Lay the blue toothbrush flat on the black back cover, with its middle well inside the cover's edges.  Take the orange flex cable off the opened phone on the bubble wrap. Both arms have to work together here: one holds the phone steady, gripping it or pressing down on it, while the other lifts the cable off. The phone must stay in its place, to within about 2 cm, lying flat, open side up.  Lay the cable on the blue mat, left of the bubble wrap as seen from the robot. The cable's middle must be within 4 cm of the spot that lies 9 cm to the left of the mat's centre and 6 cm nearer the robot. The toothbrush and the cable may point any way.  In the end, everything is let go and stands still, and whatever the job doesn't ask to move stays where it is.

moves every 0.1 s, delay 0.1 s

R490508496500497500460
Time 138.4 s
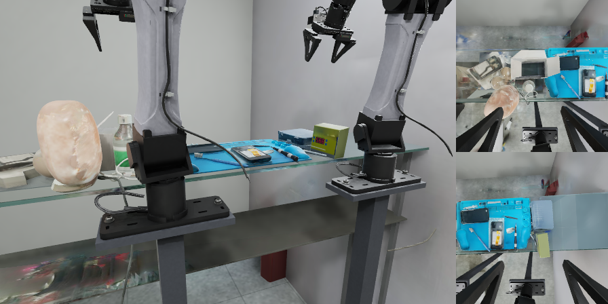C514 R569481457485588545595500532092 L440479412484588545594500534092

R480516491501494500460
R470522487502492501464
R467517486505492502483
R467512488508493503492
R467512491509493503500
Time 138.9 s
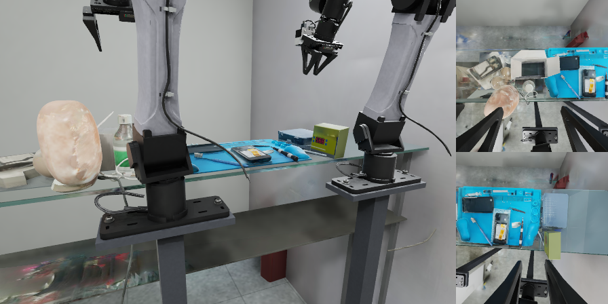C514 R558492451480590539590502544037 L440479412484588545594500534092

R466515492508493503500
R467515493508494504500
R466515493508494504500
R466514493508494504500
R466513493508494505500
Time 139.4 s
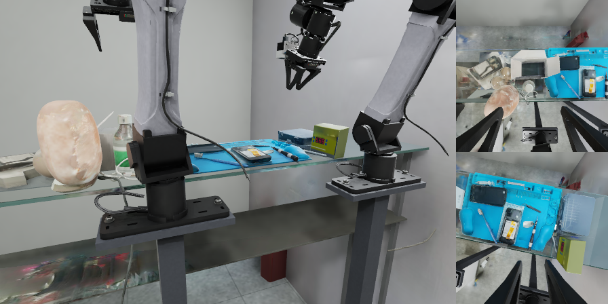C514 R544503445474589537583501556037 L440479412484588545594500534092

R466514494508494505500
R465514493507495505500
R464513493507494505500
R463513494507494506500
R464516495507494505500
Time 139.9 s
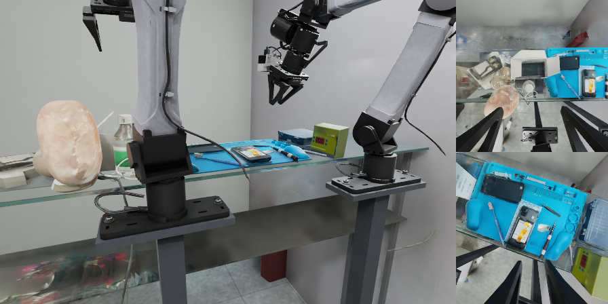C514 R531512439467587536574500567037 L440479412484588545594500534092

R463519495506494505500
R462520494505494504500
R461521494505494504500
R460520494505494505500
R461520494505493505500
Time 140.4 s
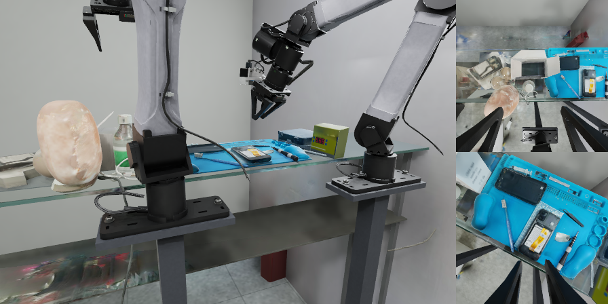C514 R517523433462586534565499576037 L440479412484588545594500534092

R460520493505493505500
R460520493505493505500
R460521493504493505500
R463521495504494506500
R467518497504495506500
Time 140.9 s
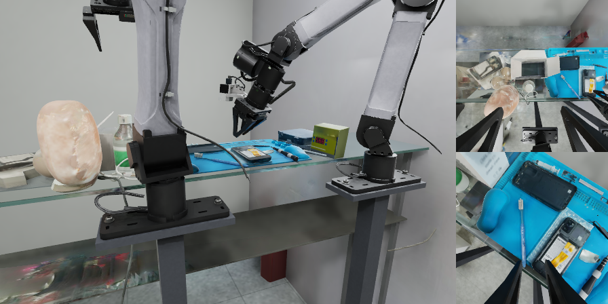C514 R504534428457585530555498583037 L440479412484588545594500534092

R475511499504497505500
R479509501503498505500
R484510503503499504500
R487512503503500503500
R489512502502499502500
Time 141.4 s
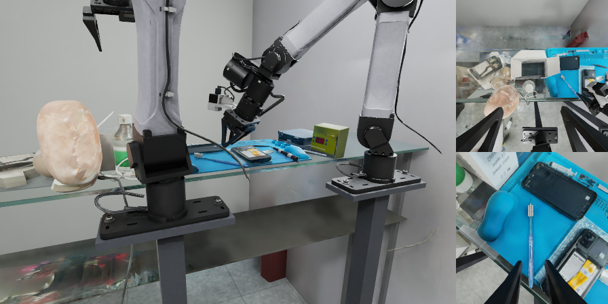C514 R498540428454583530552498585037 L440479412484588545594500534092

R490509502502499502500
R490507502502499502500
R492508501
R492509500
R493509500
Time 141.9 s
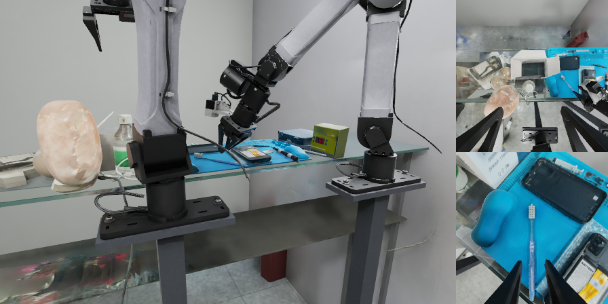C514 R496543429453583530552498585037 L440479412484588545594500534092

R494506500
R496503500
R496501500
R497502499
R497502499
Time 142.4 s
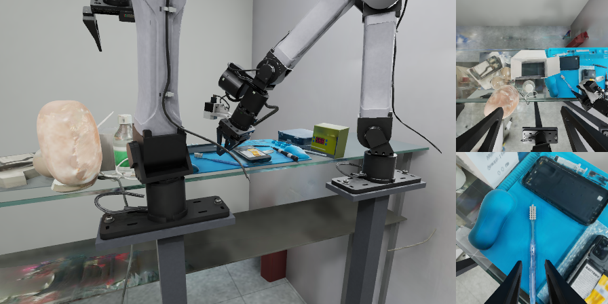C514 R495544429453583530552498585037 L440479412484588545594500534092

R498502499
R498502499
R498502499
R498502499
R498502499
R498502499
R498502499
R499502500
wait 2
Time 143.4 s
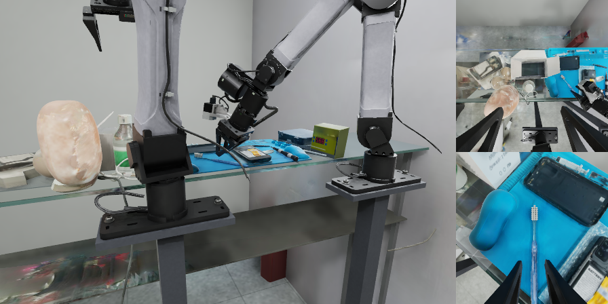C514 R494545428452582531552498586037 L440479412484588545594500534092

hold
R500509502
R500516503500501500500
R501518503
R500515503
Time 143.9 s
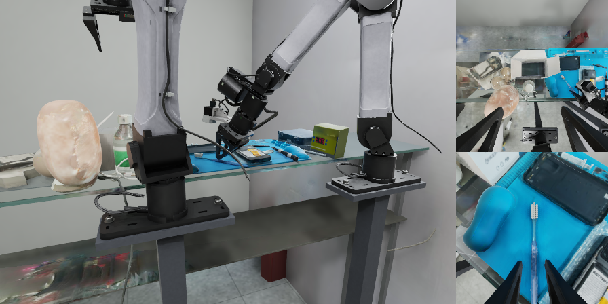C514 R495550428453583530552498586037 L440479412484588545594500534092

R497509504501501502500
R496507505501501503500
R498508504
R501510503
R503513502
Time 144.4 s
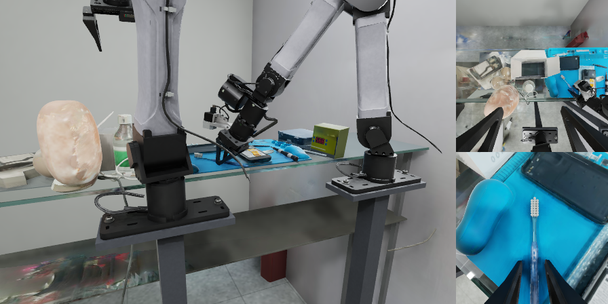C514 R494551428451581531552498586037 L440479412484588545594500534092

R504516501
R505516500
R505516500499501498470
R505516501499501497470
R509516502499502495487
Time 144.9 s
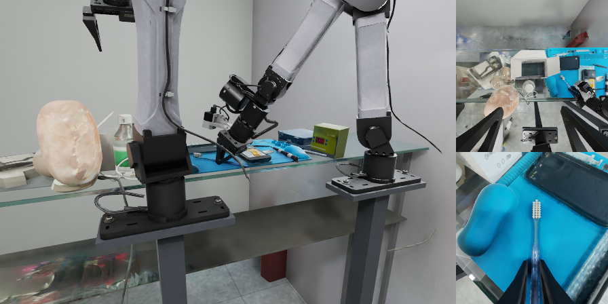C514 R492551427447579531551500586012 L440479412484588545594500534092

R510515503499502495495
R510515503499502495495
R511515503499502495495
R511515503499502495490
R511515503499502495490
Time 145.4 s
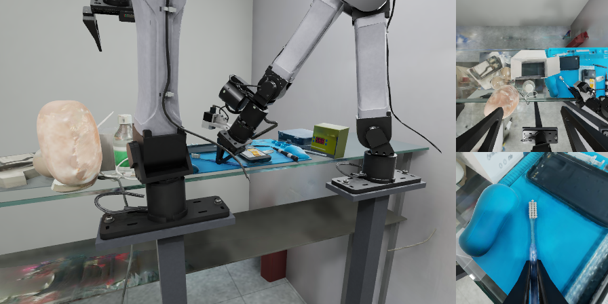C514 R492551427447579531551500586012 L440479412484588545594500534092

R511515503499502495490
R511515503499502495490
R511515503499502495490
R511515503499502494490
R510515503499502494490
R511515503499502494490
R506501501499502494490
R501487499499502494490
R502472500499502494490
R504458502499501496490
R497458514500493498490
R489461525500485500490
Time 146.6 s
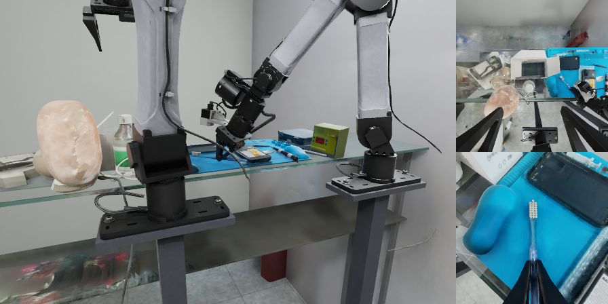C514 R492545428452582531550497587012 L440479412484588545594500534092

R482473534500478500490
R480485534498472499490
R479497527497468497490
R479499523496466497490
R478495522496466499490
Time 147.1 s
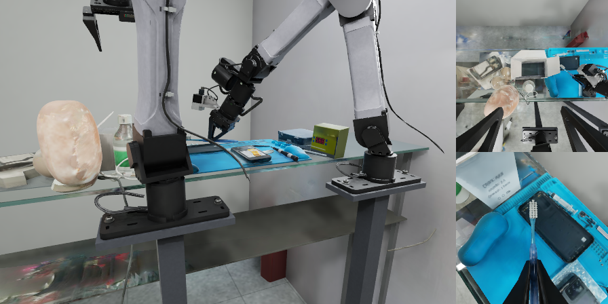C514 R484540446446582520528495596012 L440479412484588545594500534092

R478492523496466500490
R480493522496466500490
R483496520495467500490
R491509508494473499490
R499518496493480499490
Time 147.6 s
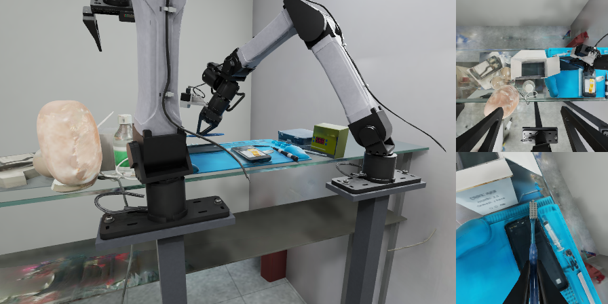C514 R473539462442581503494492600012 L440479412484588545594500534092

R504523487492486499490
R503515489493491500490
R501510492494494501490
R501508494495496502490
R501508495495497502490
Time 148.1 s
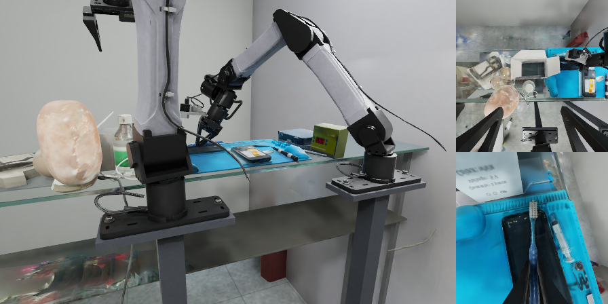C514 R474547460444583495484495599012 L440479412484588545594500534092

R502510495495497502490
R504513494494498501490
R506515493494498500490
R507517493494498500490
R508519492494498499490
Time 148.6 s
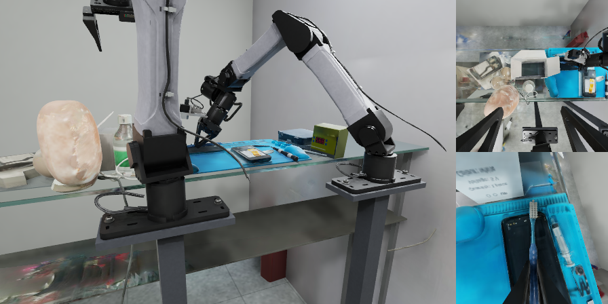C514 R473548461442581495483494598012 L440479412484588545594500534092

R509518493494499498490
R511517493494499497490
R511516493494499496490
R512516493493500496490
R512516493493500495490
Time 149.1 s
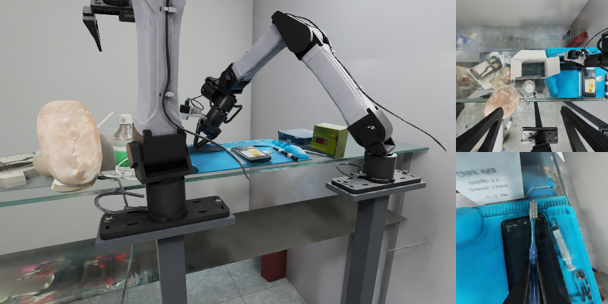C514 R472548460440580495482493598012 L440479412484588545594500534092

R512516493493500495490
R512515493493500495490
R512516493493500495490
R512516493493500495490
R512516493493500495490
R512516493493500495490
R512516493493500495490
R512515493494500495490
R511513494495500495490
R510513494496500495490
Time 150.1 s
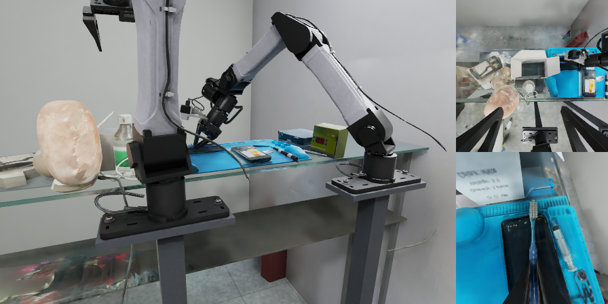C514 R472548460439579493482494598012 L440479412484588545594500534092

R510513494496500495490
R510513494496500495490
R510513494496500495490
R510513494496500495490
R510513494496500495490
R505507497496500495527
R501502499496500495527
R501501499497500495520
R501500501499501495500
R504493502500501496500
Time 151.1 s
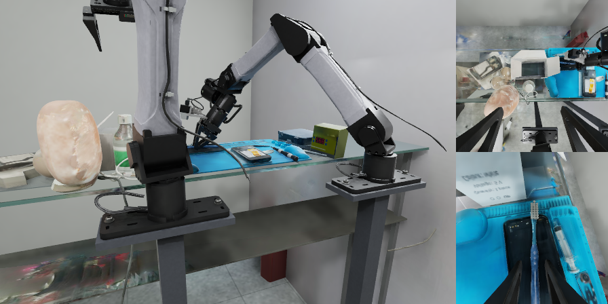C514 R472548460440579489481498598037 L440479412484588545594500534092

R506485502500501497500
R510471503
R513458504
R516447501505502498500
R516436497510502500500
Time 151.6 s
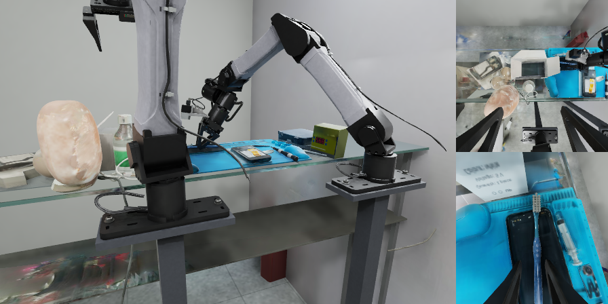C514 R477548459447583487482504598038 L440479412484588545594500534092

R520437489518503501500
R525443483524504502500
R526454480527505502500
R518459485531506503500
R515461491533507504462 L511508505498501499460
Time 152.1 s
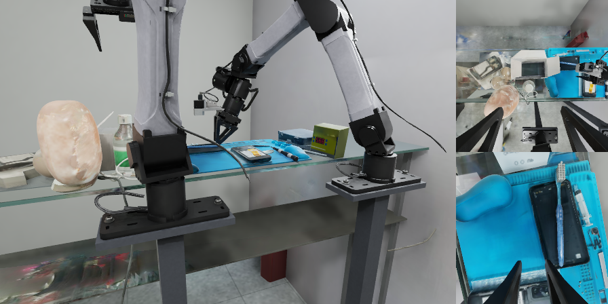C514 R494542447459591501483491598038 L440479412484588545594500534092

R514460496534508506462 L522515510496501498460
R510459500531508507486 L531523514494501498467
R506458504529508509500 L531524515494499498486
R503459505527508510500 L528523516495497499493
R498461508522507511500 L517516512497496500500
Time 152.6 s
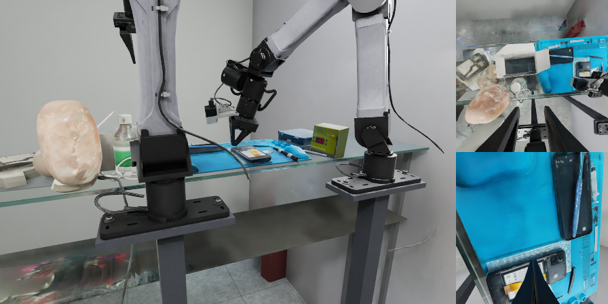C514 R506542439468591527484467593000 L453486416490592539596499527040

R498461506521506511500 L517518513496496500500
R499462504521507511500 L520521515495496499500
R504463498522506510500 L528526518494498499500
R498463501519506511500 L519521514496497499500
R499463502520506512500 L519520514496496500500
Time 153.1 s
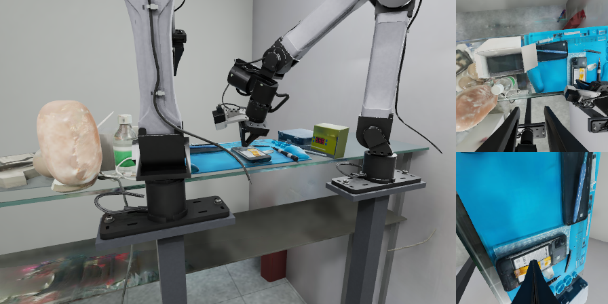C514 R513541434473587542483453587000 L465494421494594532597498525040

R501464502521507512500 L521520515496496500500
R506465497522507511500 L529525517494498499500
R499464501518507512500 L521522513495498499500
R499467502518507513500 L520522512495497500500
R501473501518508512500 L522522513495497500500
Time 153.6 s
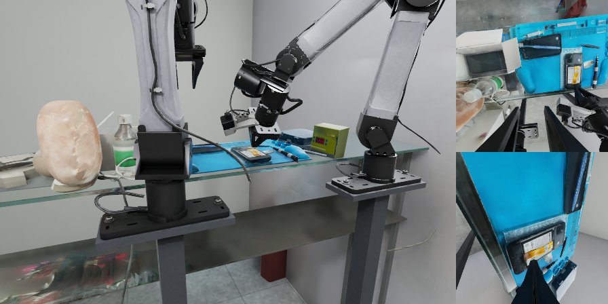C514 R519540431478580556482441578000 L474501425496596527597497525040

R506478496519507511500 L530526516494499499500
R499475500516506513500 L521522513495498500500
R493480505513506515500 L522520513495498500500
R487486509511506517500 L525519514495498499500
R485494507509505517500 L531523517494499499500
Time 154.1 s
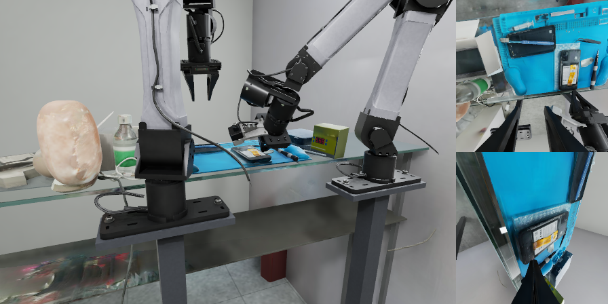C514 R525544428482574565481433571000 L485510430498598518597498523040

R483492506507504516500 L524516515497499499500
R480486506506503516500 L525514516498499498500
R478478507506503516500 L528513517497499497500
R480477506506502515500 L536518520496500496500
R482478505506502514500 L529516514496499497500
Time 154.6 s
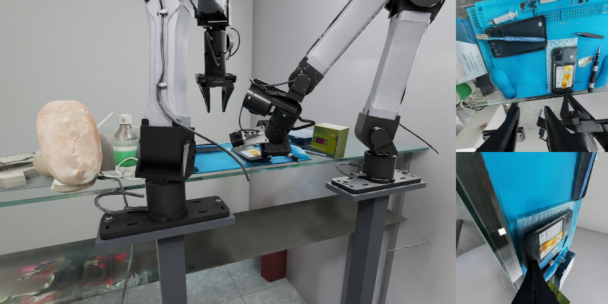C514 R525547428481572567483431570000 L495518436498599512598499522040

R483479505505502513500 L530517512495499496500
R484479505505502513500 L531516513495499496500
R484479504505502513500 L537520517494500496500
R484479504505502513500 L530517510494500496500
R484479505505502513500 L530520507494500496500
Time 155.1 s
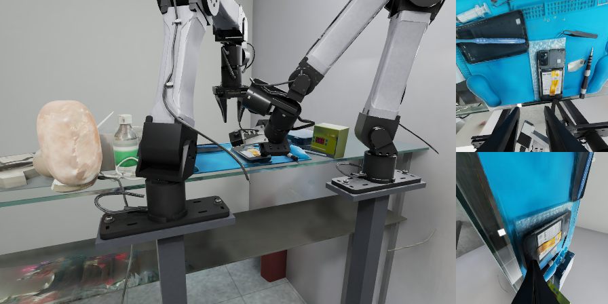C514 R525547428481572567484430570000 L507527442501600507598498520040

R484480504505502512500 L528520505495499497500
R485480504505502512500 L529522507495500497500
R485480504505502512500 L527522505495500497500
R485480505505502512500 L522519503496499497500
R485480504505502512500 L517516502498498498500
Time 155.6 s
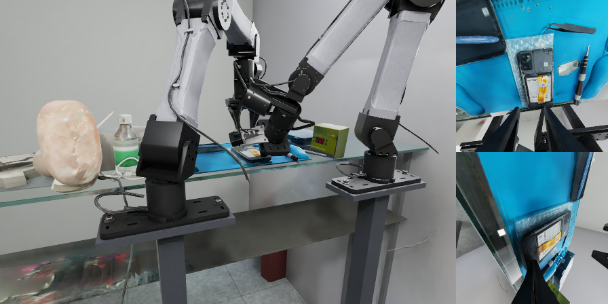C514 R525547428481572567484430570000 L515535444503600502598497519040

R485480504505502512500 L515514501
R485480504505502512500 L513514500
R485480504505502512500 L511515497497499499500
R485480504504502512500 L509516495496499499500
R486481504504502512500 L508518494495499500500
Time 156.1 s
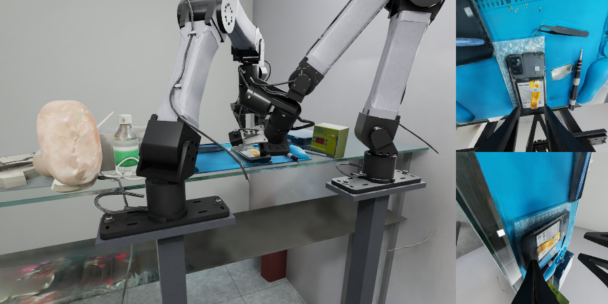C514 R524546429479570568485429569000 L518537446504600505598495520040

R488483504503502510500 L508519493495500500500
R490484503503501509500 L507518492495500500500
R491485503502501508500 L506515491495500500500
R491485503502501508500 L504513491495499500500
R491486502502501507500 L504512491495499500500
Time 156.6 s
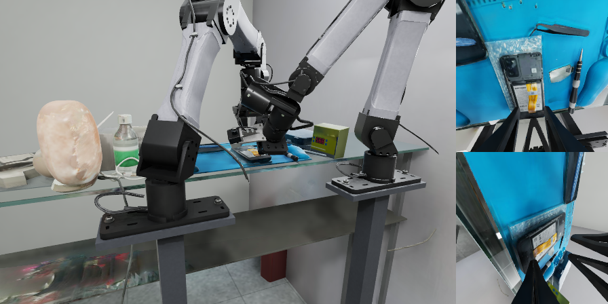C514 R523546429479569569487428568000 L520539446505600505598495519040

R491486502502501507500 L503512491495499500500
R491485502502501507500 L503512490494499501500
R491486502502501507500 L503512490494500501500
R491486503502501507500 L503511491495500501500
R491486503502501507500 L503510492495500500500
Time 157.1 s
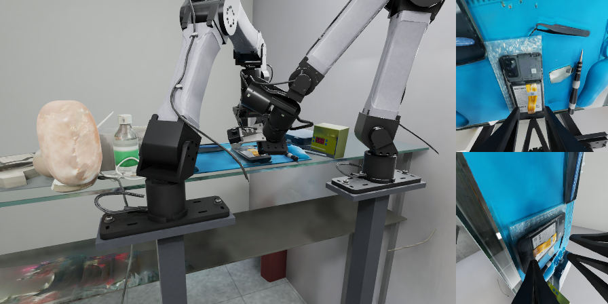C514 R523546429479569569488428568000 L520539446505600504598495520040

R491486502502501507500 L503510492495500500500
R491486503502501507500 L503510492495500500500
R491486503502501507500 L503510492495500500500
R491486502502500507500 L503510492495500500500
R491486502502500507500 L503510492495500500500
R491486502502500507500 L502508492496500500500
R491486502502500507500 L502505493497500501500
R491486502502500507500 L500502495
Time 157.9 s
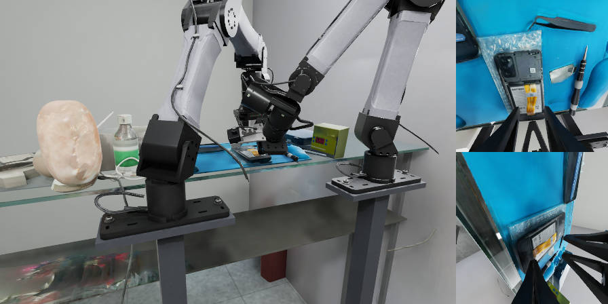C514 R523546429478569569488428568000 L521541445505600502598495519040

R492487502502500506500 L499502496
R494491502501500504500 L498502496
R496495501 L498502497
R497496501 L498502497
R497496501 L498501497
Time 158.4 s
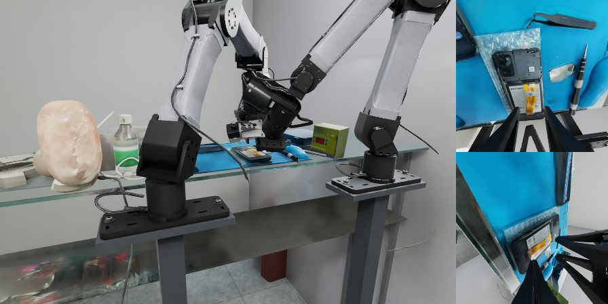C514 R522543429475567570492426567000 L521541445505600502598495519040

R497496501 L498501497
R497496501 L498501497
R497496501 L498501497
R497496501 L498501497
R497504501501503501500 L500509493
R496511501501504501500 L502516489
R496512501500504501500 L502516490
R498515501500503500500 L503513497
R499514501 L502510504503500499500
R500514501 L501508504
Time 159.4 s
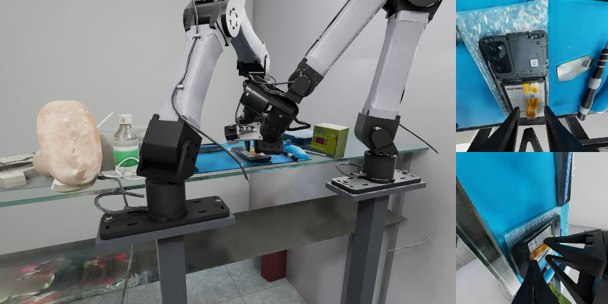C514 R520545430476566571495426567000 L521547442504600499598497519040

R503516499 L500509502
R506518497 L500508502
R509520495499501497500 L499509501
R512522495499501496500 L499510499
R512521495499501496500 L498512498
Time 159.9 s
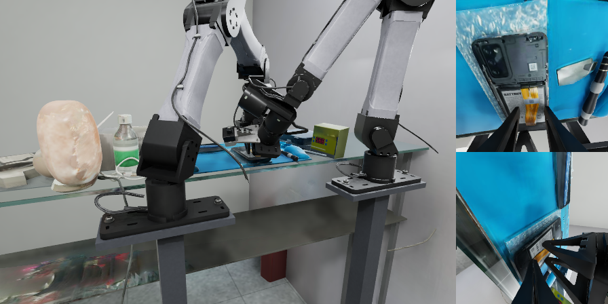C514 R519547429474565572497425566000 L522549442504600500598496519040

R512521495499501497500 L498514498
R510518496499501497500 L498514498
R510516497499501497500 L498513498
R510516497499501495500 L498513498
R511516497498501495500 L498513498
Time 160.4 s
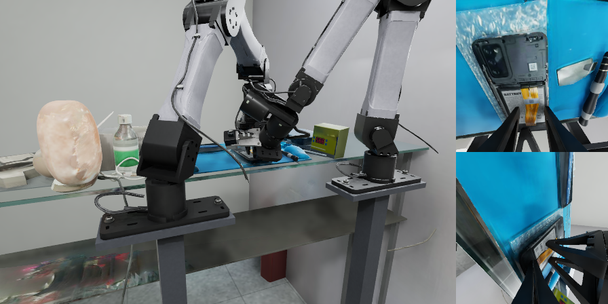C514 R519548429474564572498425566000 L522549442504600501598495519040

R511516497498501495500 L498513498
R511516497498500495500 L498513498
R511516497498500495500 L498513498
R511516496498500494500 L498513498
R511516496498500494500 L498513497
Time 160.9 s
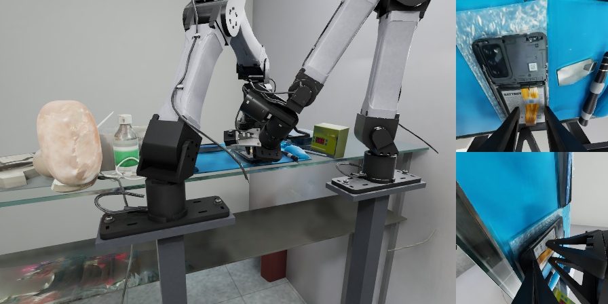C514 R519548429474563573499424566000 L522549442505600501598495519040

R511516497498500494500 L498513498
R511516497498500494500 L498513498
R511516497498500494500 L498513498
R511516496498500494500 L498513498
R511516496498500494500 L498513497
R511516496498500494500 L498513498
R511516496497500494500 L498513498
R511516496497500494500 L498513497
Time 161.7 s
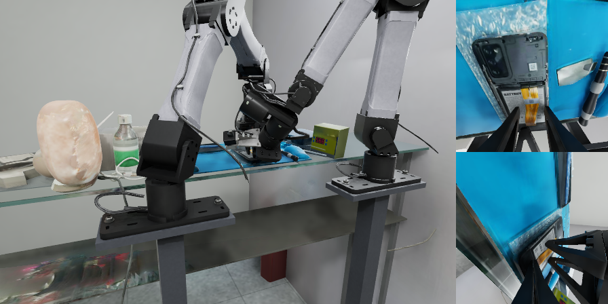C514 R519549429474563573499424565000 L522549442505600501598495519040

R511516496497500494500 L498513497
R511516496497500494500 L498513498
R511516495497500494500 L498513498
R511516495496500494500 L498513498
R511516495496500494500 L498513498
R512516495496499494500 L498513497
R511516495496499494500 L498513497
R511516495496499494500 L498513497
R511516495496499494500 L498513497
R512518494496499494500 L498513498499499501470
R513521492496499494500 L498513498499499501470
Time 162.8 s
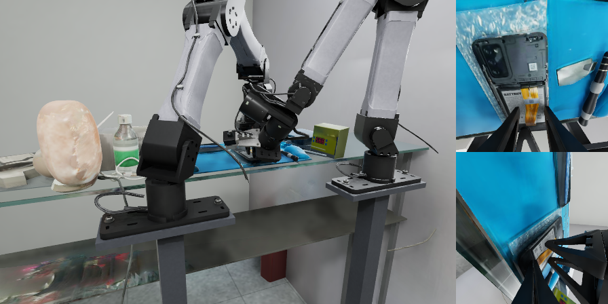C514 R519549429474562574500424564000 L522549442505600501598495519026

R512521492496499494500 L497513497498500501484
R512521492496499493500 L496513496498500501489
R513521493495499493500 L497513496498500501489
R513521492495499492500 L497513496498500501489
R513521492494499492500 L497513497
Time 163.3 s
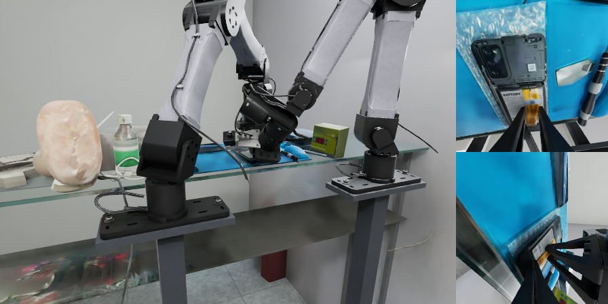C514 R519549430474560576501422563000 L522549442505600501598495519022

R513521492494499492500 L496513496
R513521492494498492500 L497513496
R513521492494498492500 L497513496
R513521492494498492500 L497513496
R513521492494498492500 L498501499
R513521492494498492500 L500490501
R513521492494498492500 L496475503
R513521492494498492500 L491461504
